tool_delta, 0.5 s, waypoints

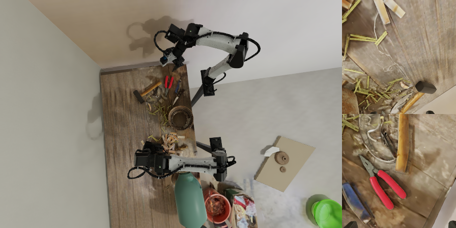R -12 753 413, -46 85 -27, -63 -9 77, 81. L -124 773 -64, -33 88 33, -88 -42 22, 42. Camera 960, 0 99 14, 100 0 0

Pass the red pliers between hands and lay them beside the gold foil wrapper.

R465511581524522438499 L420471408493501549501
